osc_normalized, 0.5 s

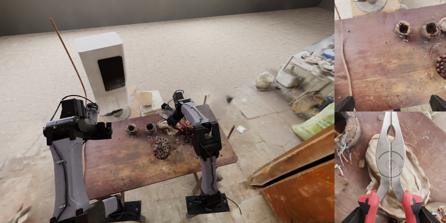R 468 -87 102, 25 27 -93, 76 -65 1, 65. L 271 261 328, 49 0 -87, 1 -100 0, 92. Camera -84 -15 873, 64 -4 -77, -8 -100 -1

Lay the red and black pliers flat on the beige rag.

[0.151, 0.117, -0.145, -0.002, 0.005, 0.071, 0.49, 0.000, 0.000, 0.000, 0.000, 0.000, 0.000, -1.00]
